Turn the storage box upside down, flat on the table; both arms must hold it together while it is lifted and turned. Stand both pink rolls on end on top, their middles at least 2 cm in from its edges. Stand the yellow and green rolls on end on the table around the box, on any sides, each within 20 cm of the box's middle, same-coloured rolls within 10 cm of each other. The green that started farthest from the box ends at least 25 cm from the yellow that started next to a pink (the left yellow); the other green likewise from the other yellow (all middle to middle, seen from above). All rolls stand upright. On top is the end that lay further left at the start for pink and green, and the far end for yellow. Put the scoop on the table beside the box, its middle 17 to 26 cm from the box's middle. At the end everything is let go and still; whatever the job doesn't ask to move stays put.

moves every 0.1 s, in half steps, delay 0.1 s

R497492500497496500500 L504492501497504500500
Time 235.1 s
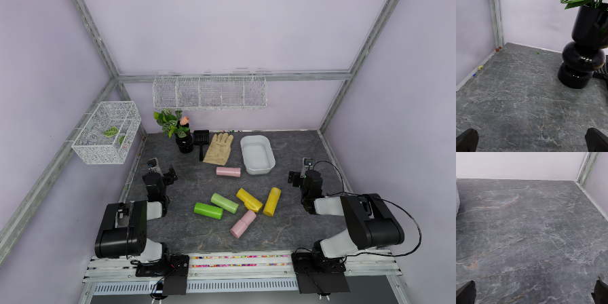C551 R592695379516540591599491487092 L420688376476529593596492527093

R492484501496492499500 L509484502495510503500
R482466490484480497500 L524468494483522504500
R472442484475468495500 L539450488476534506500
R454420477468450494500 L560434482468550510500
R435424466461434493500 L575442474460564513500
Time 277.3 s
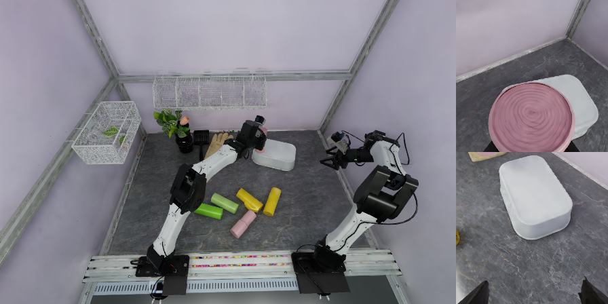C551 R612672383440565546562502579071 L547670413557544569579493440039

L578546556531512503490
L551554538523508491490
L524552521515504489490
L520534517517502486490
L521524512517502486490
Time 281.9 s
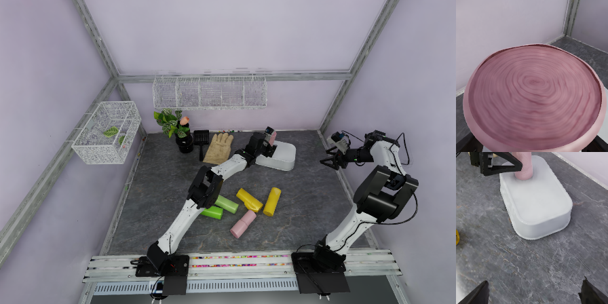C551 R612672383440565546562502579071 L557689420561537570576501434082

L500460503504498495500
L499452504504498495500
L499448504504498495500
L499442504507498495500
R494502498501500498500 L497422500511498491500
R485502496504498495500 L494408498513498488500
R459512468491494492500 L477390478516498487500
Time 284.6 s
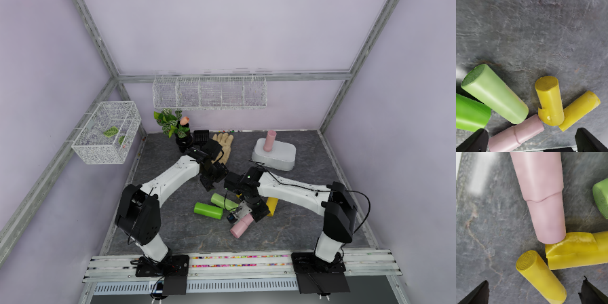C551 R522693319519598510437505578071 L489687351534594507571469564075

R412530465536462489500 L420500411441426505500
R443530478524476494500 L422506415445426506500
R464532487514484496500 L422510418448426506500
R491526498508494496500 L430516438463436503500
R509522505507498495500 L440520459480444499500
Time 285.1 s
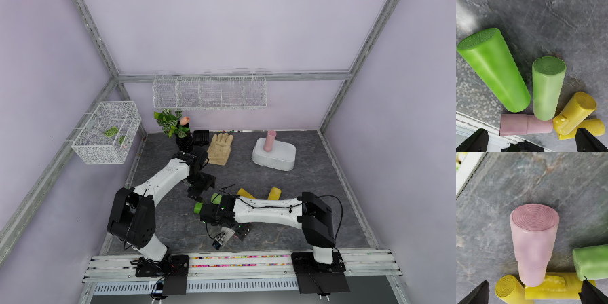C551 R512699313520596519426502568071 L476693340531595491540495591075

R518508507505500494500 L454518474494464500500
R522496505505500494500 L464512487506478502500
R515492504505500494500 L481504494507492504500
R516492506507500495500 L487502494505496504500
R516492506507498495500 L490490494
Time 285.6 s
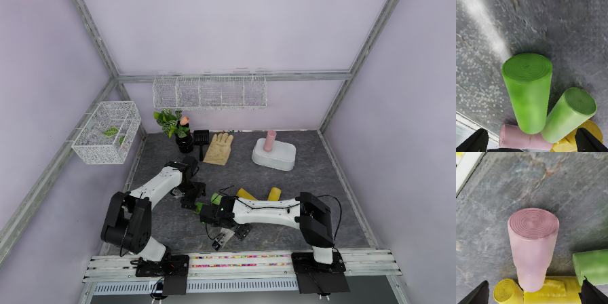C551 R512700313520596519426502568071 L470700336532594491527500596075

R515492504507498495500 L489482488500498506500
R515492504507498495500 L489478488
R515492504507500495500 L489478488
R515492504507500495500 L489478488
R515492504507500495500 L489478488
R515492504507498495500 L489478488
R515492504507498495500 L491478492
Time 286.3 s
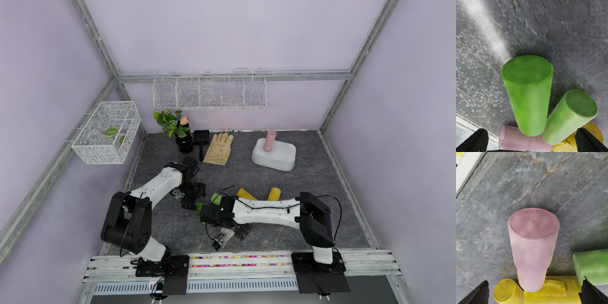C551 R512700313521596519426502568071 L470701335531595490527501596075

R516492506507500495500 L494482495
R516492506505500494500 L497488500
R515492504505500494500 L497494500
R513492506505500497500 L499494502
R512492505505500497500 L499494502
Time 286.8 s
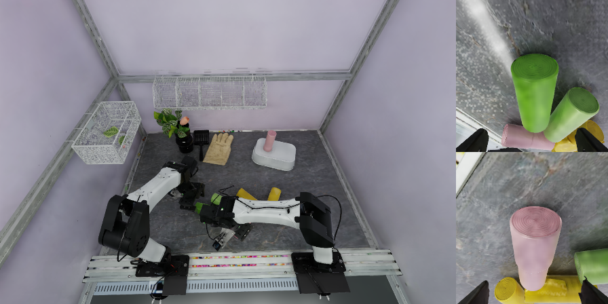C551 R513700313522596520426503568071 L469699335530595491526501596075

R510492506505500497500 L500494503
R509492505505498497500 L500494503
R509492505505498497500 L500494503
R509492505505498497500 L500494503
R509492505505500497500 L500494503
R509492505505500497500 L500494503
R509494505 L500496503
R509494505
R507494504
R507494504
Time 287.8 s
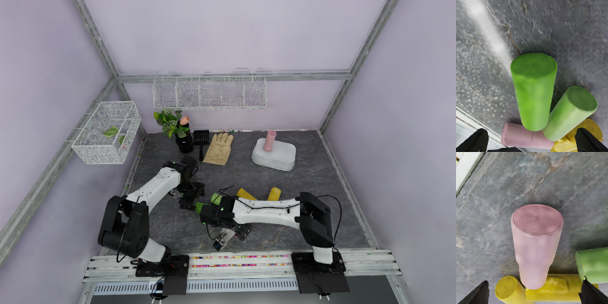C551 R513700313522595520426503567071 L469698335530595492526500597075

R507494504
R507494504
R507494504
R507494504
R506494502
R504496501
R503496500
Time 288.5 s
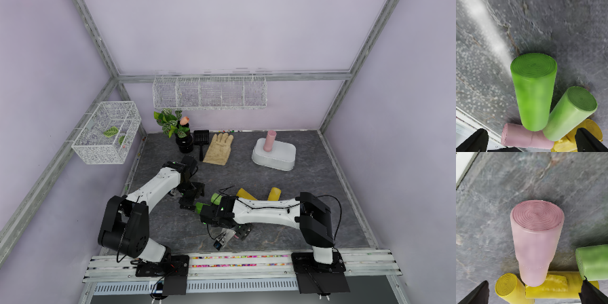C551 R514699313523595521426503568071 L469698335530595492526500597075

hold
hold
R501522508
R500546518502502504500
R499574526503502505500
R494592535505502510500
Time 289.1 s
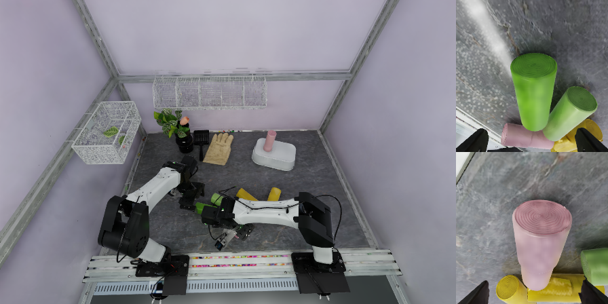C551 R517705315524595522428503569071 L469698335530595492526500597075

R493590530504500508500
R492586522
R492568512500498503500
R493552505499498502500
R490534505497498500460
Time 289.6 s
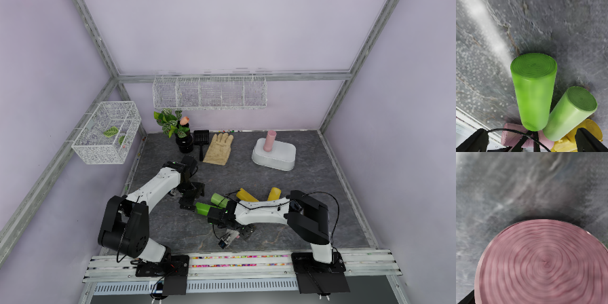C551 R518716317523595522429501570071 L469698335530595492526500597075

R493526505497498500460
R496522502498498499460
R496522502498498499460
R496522502498498499460
R496522502498498499460
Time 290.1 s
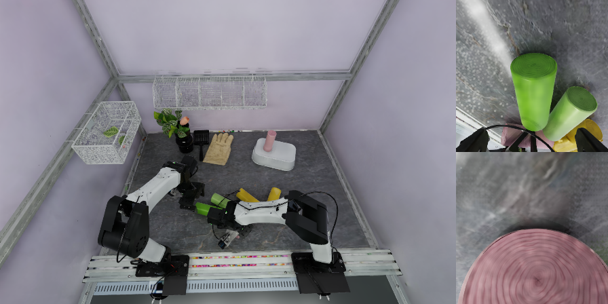C551 R518716317523595522428501570043 L469698335530595492526500597075

R497522503
R496522502
R497494500
R497466497
R505434494495498496490
R511404493495498493490
R520366507496512502490
R531340519495526509490
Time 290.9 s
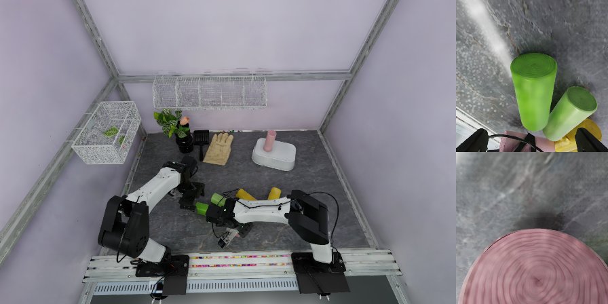C551 R518704318525595521430502571043 L469698335530595492526500597075

R539340544501548527490
R542354562505562541490
R540388571510570550490
R526414577512572557490
R518426581515572560490
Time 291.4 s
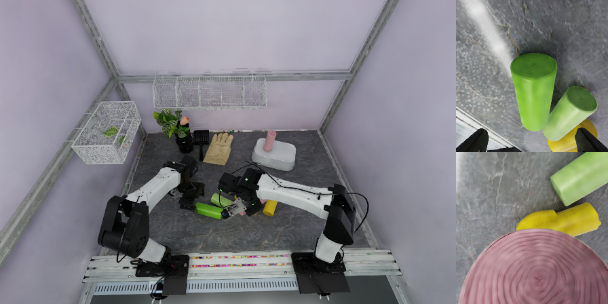C551 R526682332511597521461485591043 L469698335530595492526500597075

R518432586516572561490
R523434590516572561490
R526434596517570564490
R524436604521568568490
R525436610524566570490
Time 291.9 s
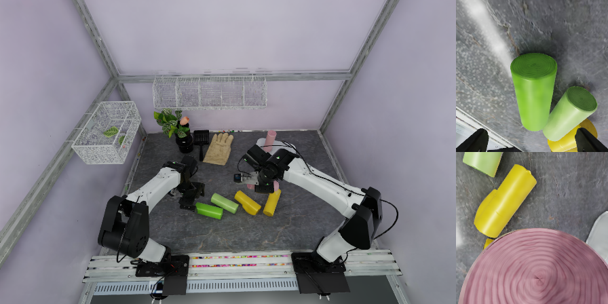C551 R538672351492595530520472594043 L469698335530595492526500597075

R524436617528564571490
R523432624533560575490
R525430631539556578490
R527426638545552580490
R529430645552546581490
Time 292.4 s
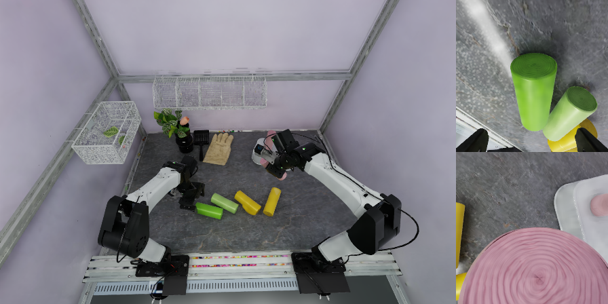C551 R552669372478584549567476571043 L469698335530595492526500597075

R528430652556542582490
R531430655563534583490
R533420659571528584490
R539426664576518578490
R546432665578512572490
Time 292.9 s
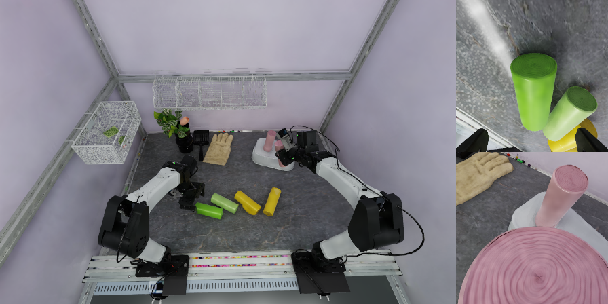C551 R564671393468561572589493545043 L469698335530595492526500597075

R548440656571508552490
R547438642562506535490
R528466597548502517490
R511490562539500507490
R493492533534496503490
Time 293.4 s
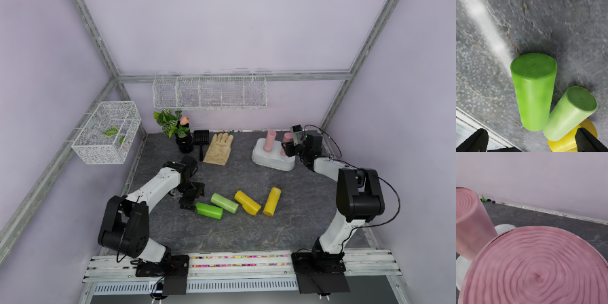C551 R576683414468543585594504534043 L469698335530595492526500597075

R483502520529494503490
R484500518524494502490
R484512513517494501490
R485508508512494502490
R486506504506494502490
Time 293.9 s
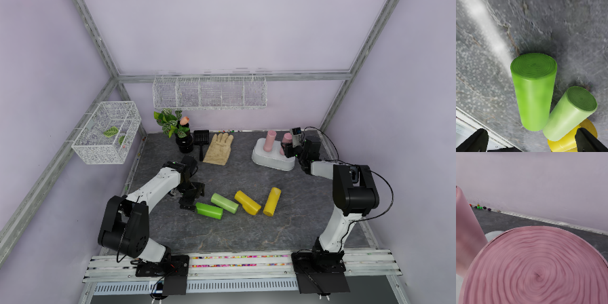C551 R576683416468535588594501534043 L469698335530595492526500597075

R486506504503494503490
R486506504503494503490
R486506504503494503490
R486506504503494503490
R486506504503494503490
R486506504503494503490
R487506502
R489506501
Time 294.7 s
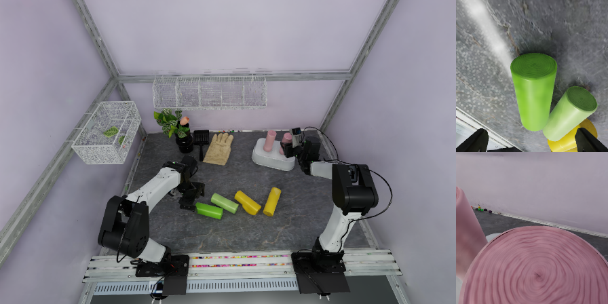C551 R576683416466533588593501535043 L469698335530595492526500597075

R493506499
R493506499
R494506498
R494506498
R494506498
R493506499
R494506498
R494506498
R494506498
R494506498
R494506498
R494506498
R494506498
R494506498
R494504498
R497504497
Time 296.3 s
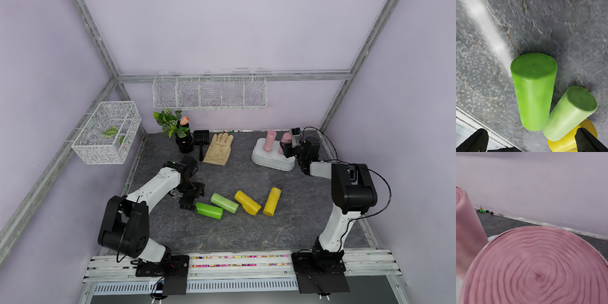C551 R575683416465532588593501536043 L469698335530595492526500597075

R498506499
R500504497
R500504497
R500504497497500500539 L505524507
R500504497497500500539 L509546511503498500500
R500502497498500499534 L514576512504496498500
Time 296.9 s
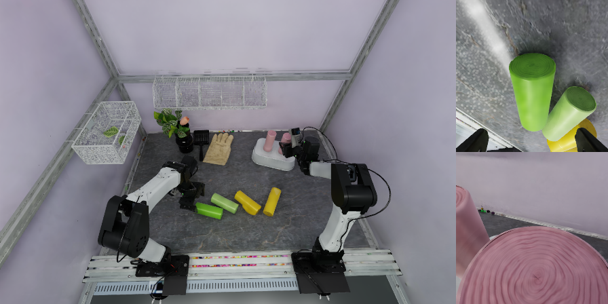C551 R573686416464535586593503538080 L470701336530595493526499597075

R506488502 L515596507504496498500
R510474506507504498500 L516590503
R512470508508504499500 L514576502503498500500
R517468496507502498500 L510552501
R520468483506502500500 L505540497500498500500
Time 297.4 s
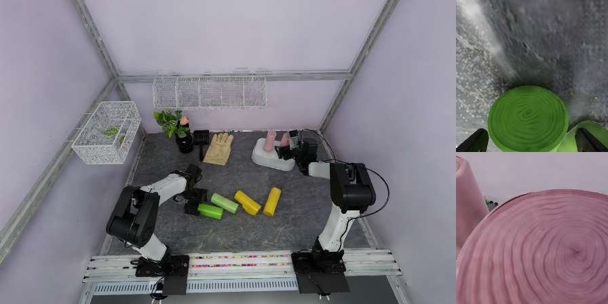C551 R573688415463538585592504538082 L472714336530595493526499597075

R529452456506500500500 L501526493497498500460
R537428435507500498500 L499518492497498500460
R544386408510500495500 L499514489497498500460
R547364393508500491500 L499514489497498500460
R533378363497488485500 L495488488496498502460
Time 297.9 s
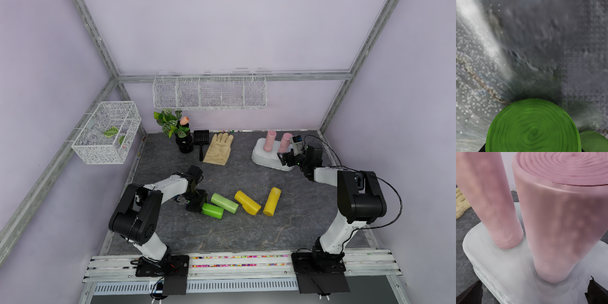C551 R577681397461543581591507540082 L472716336531595493525499597045

R518408337486476480500 L492464488496500502460
R510428325480468478494 L488432480493500502490
R504438319478466479494 L491404474490500502490
R498450317479466485492 L502380488504516501490
R494452319483466489500 L511370499513532500490
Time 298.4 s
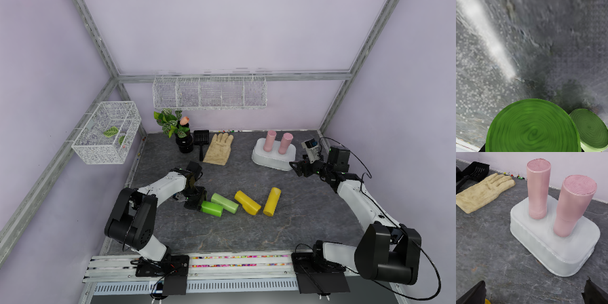C551 R578667369454555570585504553074 L472704337530595494526498597045

R493468339487472494500 L527382539538550498490
R491488356488480498500 L543398570559564492490
R496496400497490497500 L545424580566568493490
R501498430504498495500 L542438583569570496490
R509494471512502492500 L546448591571568500490
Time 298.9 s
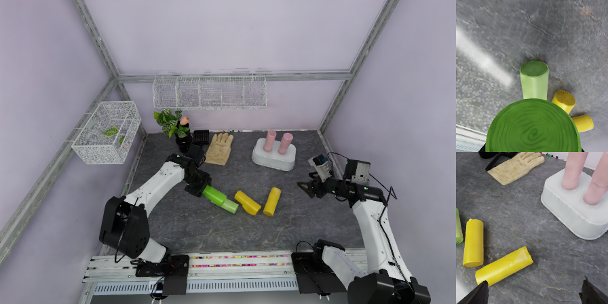C551 R577665345448561560579508560072 L479686349533593513558469575045

R514486499519504490500 L551454601572568501490
R513480509518504491500 L556454610576564504490
R512480508514502493500 L559456619576562507490
R512476508514502493500 L561454626580560508490
R513476506514502493500 L565448634584558509490
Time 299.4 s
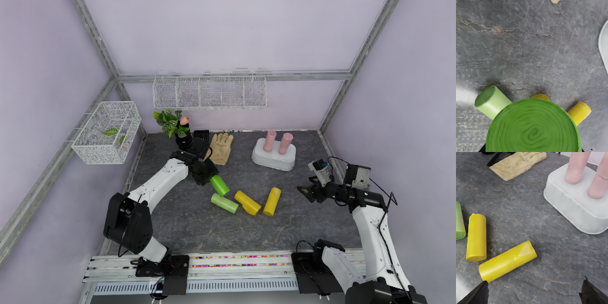C551 R577667344448561560580508560072 L487681364538587530579452538045

R512476505514502493500 L568446639589554513490
R512474505515502492500 L571444645591550514490
R512474505514502493500 L576444649594546517490
R512474505514502493500 L577442650595542518490
R512474505514502493500 L579442651598538518490
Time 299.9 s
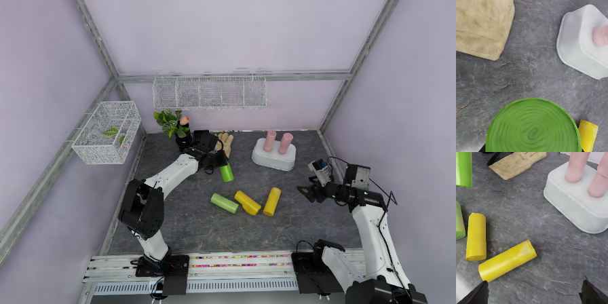C551 R578667345448561560580509560072 L498681385543575551589455492044

R510472503515502492500 L580438650599534519490
R510472503515502492500 L580436650601530520490
R509472505514502493500 L581432645602526522490
R509474505514502493500 L587438645601520520490
R509474505514502493500 L591444643598516520490
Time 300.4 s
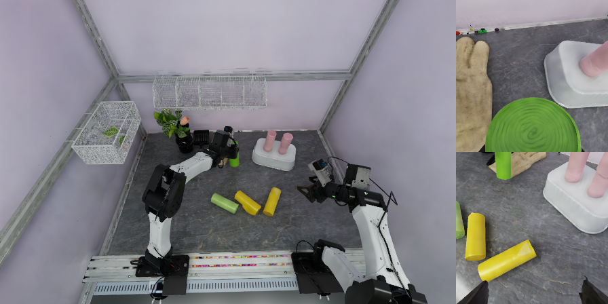C551 R578667345448561560580508560072 L512684409545555571589481458044

R509474505514502493500 L591464630578512514490
R509474505514502493500 L586480615559510508490
R509474505514502493500 L559504576538506498490
R509476505512502495500 L533524544526506491490
R506482505510502495500 L512528520519502490490
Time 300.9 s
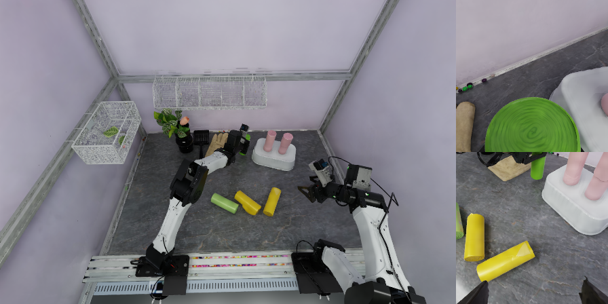C551 R578664345450559563580504560072 L525695427546541579586500450044

R505492504 L505522515519502490490
R503496503 L504524508516502493490
R503498503 L503536505512502495490
R503498503 L504528501507502498490
R503496503 L503520500
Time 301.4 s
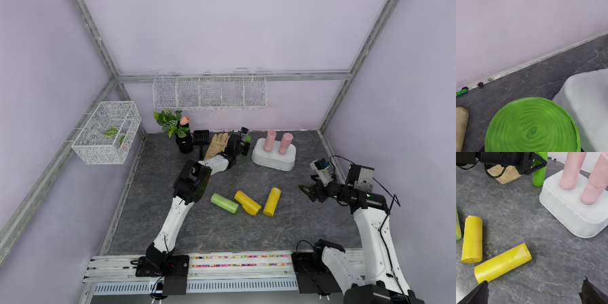C551 R578664345450559563580503560072 L526696429547534581586500450044

R503498503 L503522497
R503498503 L501522498
R503498503 L501522498
R503498503 L501522498
R503498503 L503522497
R503498503 L503522497
R503498503 L501522498
L501522498
L501522498
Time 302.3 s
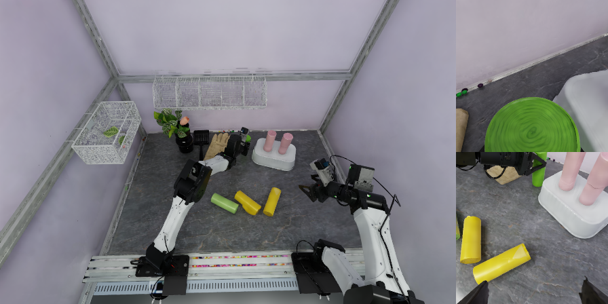C551 R579664345450559564580502560072 L526696429547534581586500450044

L501522498
L501522498
L500520497
L501520496
L500520494
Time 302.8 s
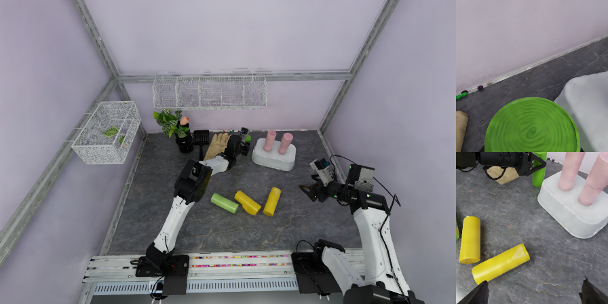C551 R579664345451559564580502560072 L527696429548532582586500449044

L500520494
L498520496
L497520495
L498520496
L500520494
L500520494
L500520494
L500520494
L500520494
L497520495
L497520495
L498520496
L500520494495502503490
